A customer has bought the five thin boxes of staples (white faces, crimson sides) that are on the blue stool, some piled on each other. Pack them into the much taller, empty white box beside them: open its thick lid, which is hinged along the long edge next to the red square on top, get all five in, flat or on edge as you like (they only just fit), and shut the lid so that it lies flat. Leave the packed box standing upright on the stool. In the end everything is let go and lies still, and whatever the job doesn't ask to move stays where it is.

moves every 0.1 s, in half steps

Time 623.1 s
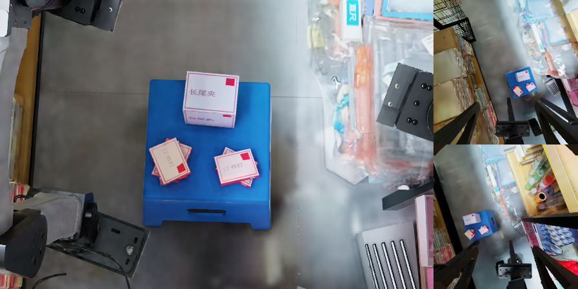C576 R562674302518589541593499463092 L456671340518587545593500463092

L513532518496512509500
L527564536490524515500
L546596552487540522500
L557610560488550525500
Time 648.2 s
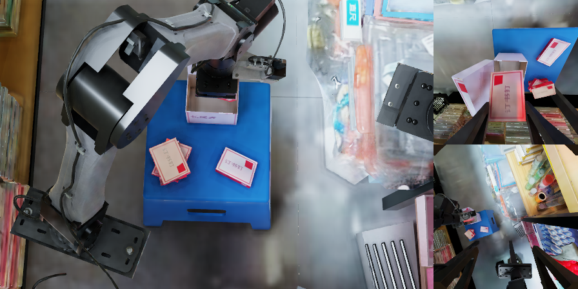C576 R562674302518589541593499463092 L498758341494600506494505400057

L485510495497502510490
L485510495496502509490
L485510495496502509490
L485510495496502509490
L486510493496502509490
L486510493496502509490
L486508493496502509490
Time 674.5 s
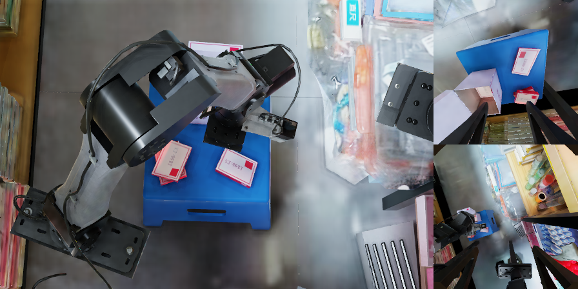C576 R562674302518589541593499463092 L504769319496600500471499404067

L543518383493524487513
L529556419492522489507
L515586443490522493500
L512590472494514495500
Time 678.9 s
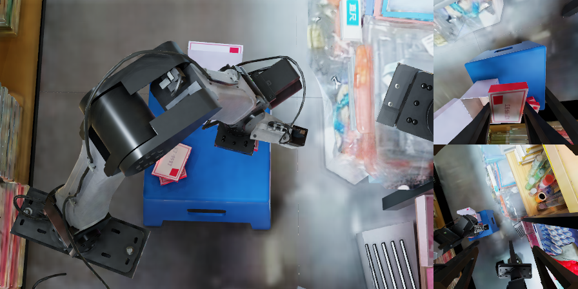C576 R562674302518589541593499463092 L510769319506600505472506404051

L428428609499472511490
L434460592496478513490
L439488574491484513490
L457516541492492512490
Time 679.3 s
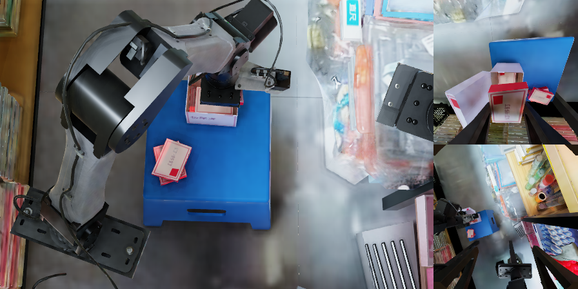C576 R562674302518589541593499463092 L501763339504600506490506401051

L469540514492498512490
L480542495496502509490
L494536499
L500520504
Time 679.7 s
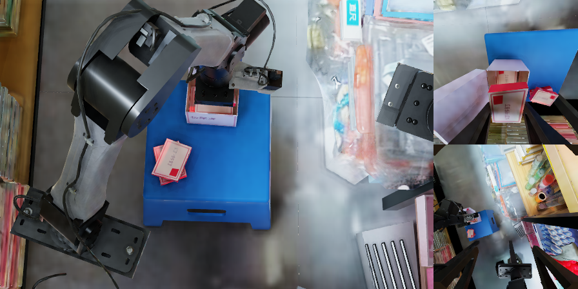C576 R562674302518589541593499463092 L498768339501600502491502400051

L498512504
L495506502
L493504501
L494504499
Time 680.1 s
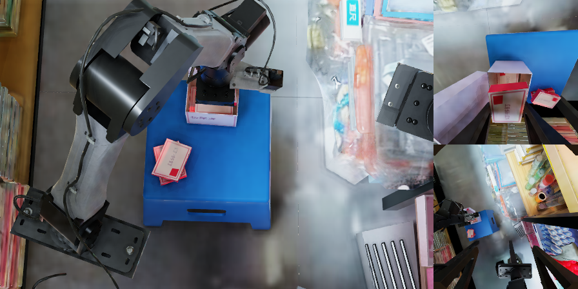C576 R562674302518589541593499463092 L499769340501600503491503400051

L492504498
L492504498
L492504498
L492504498
L492504498
L492504498
L492504498
L495502497
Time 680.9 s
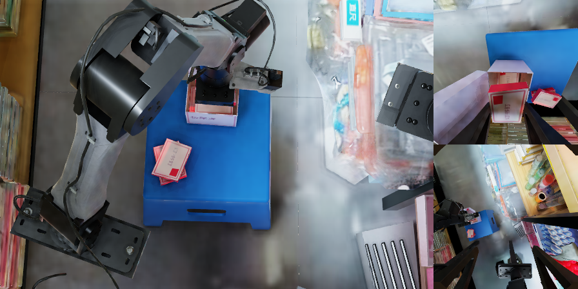C576 R562674302518589541593499463092 L499770340501600504491504401051

L495502497
L497502496
L497502496
L497502496
L497502496
L497502496
hold
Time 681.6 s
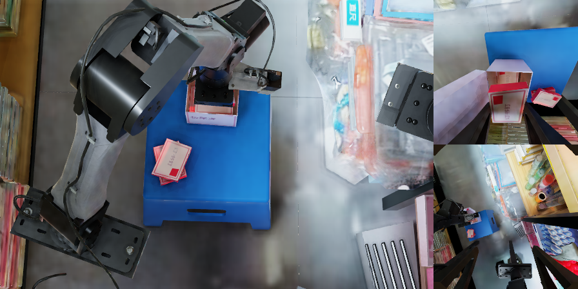C576 R562674302518589541593499463092 L498770340500600504490504401051

hold
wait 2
L499508497
L499516497
L503526495497502501490
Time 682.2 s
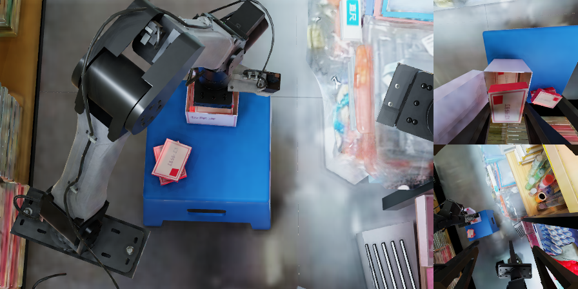C576 R562674302518589541593499463092 L497772339500600503490503401051

L508528493
L507528499
L505524507
L504522511
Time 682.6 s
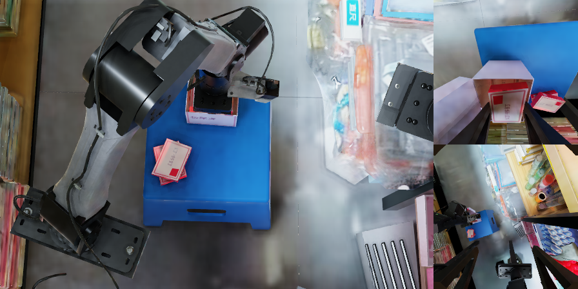C576 R562674302518589541593499463092 L497777338498600501489501401051

L503522508
L504520506
L504518506
L502510505501498498514
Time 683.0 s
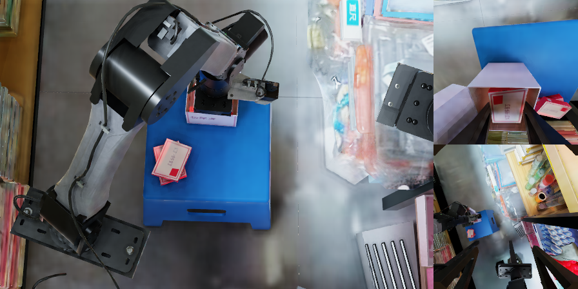C576 R562674302518589541593499463092 L498780339499600502489502401052

L503506504500498500505
L500502500
L498500495
L498476495
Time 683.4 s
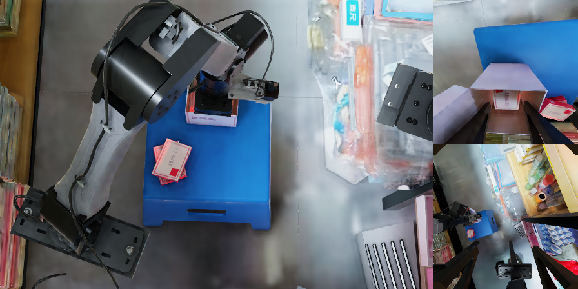C576 R562674302518589541593499463092 L498781340499600504489503401056

L498454495
L496438494
L495420493
L485424468493482496505
L471436441487466494505
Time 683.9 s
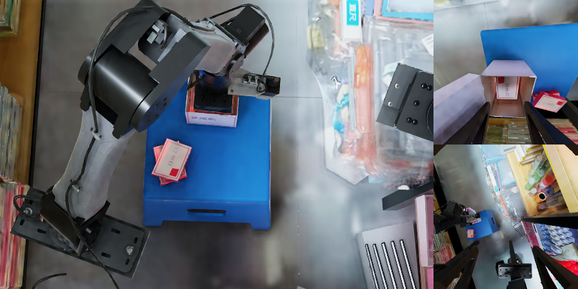C576 R562674302518589541593499463092 L497773338499600504491504400059

L468454426491444487500
L477466430498428477500
L477474444511412474500
L481478462520402472500
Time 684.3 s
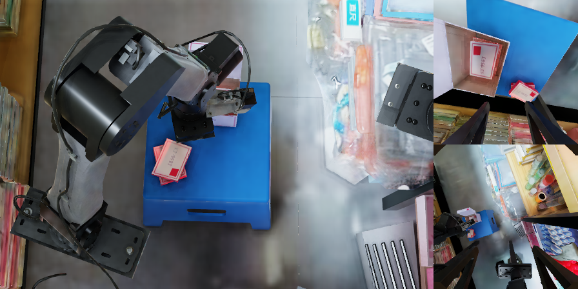C576 R562674302518589541593499463092 L485771324500600502523502403060

L486486469523398471517
L489494472524394470517
L487502476525394468510
L488506479525392468500
